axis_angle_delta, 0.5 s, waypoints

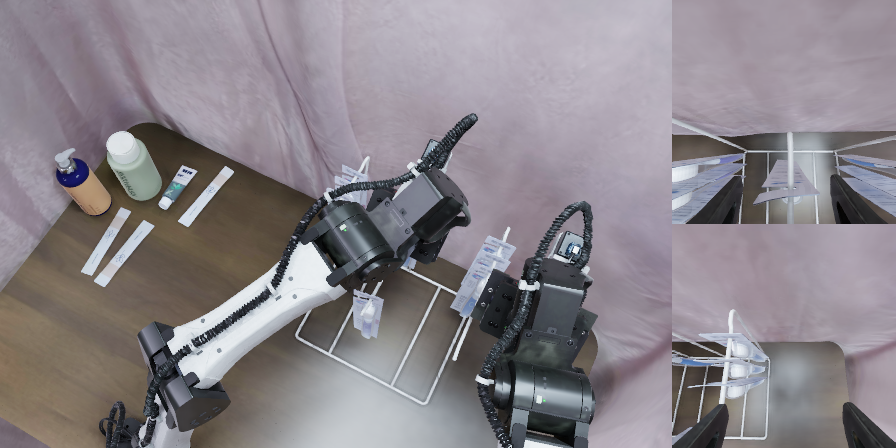R 396 -150 322, 69 1 -72, 1 -100 0, 79. L 453 34 295, 68 0 -73, -1 -100 -1, 63. Camera 64 -43 1063, 38 20 -91, 46 -89 0

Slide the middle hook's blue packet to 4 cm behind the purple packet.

right position: -0.9 -0.3 0.7; rotation: -0.19 -0.58 -0.79 1.3; gripper: 7.9
left position: 0.0 0.0 -0.1; rotation: -0.68 -0.66 -0.32 0.8; gripper: 6.3
